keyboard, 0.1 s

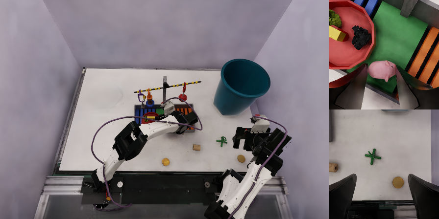R 386 783 296, 0 64 77, 100 0 0, 84. L 30 932 445, -38 65 66, 87 1 49, 44. Camera 987, 2 87 49, 100 -2 0

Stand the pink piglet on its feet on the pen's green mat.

L> w1 x44
